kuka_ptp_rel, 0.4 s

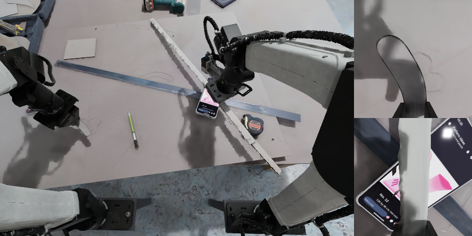R joints 16 107 74 -49 -2 -15, 352 -123 60, 12 7 -99, 51 -86 -1, 21. L joints 23 94 61 -55 0 -40, 261 338 68, 2 1 -100, 89 -46 2, 19. Camera 56 0 564, 40 2 -92, 2 -100 -2

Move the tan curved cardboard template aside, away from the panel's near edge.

R: PTP_REL {A1 -7.86, A2 -1.27, A3 -1.60, A4 -0.48, A5 -1.36, A6 -7.69}
R: GRIP(0.0)
L: PTP_REL {A1 -0.65, A2 3.18, A3 3.64, A4 -0.52, A5 -0.08, A6 -0.72}
L: GRIP(0.0)
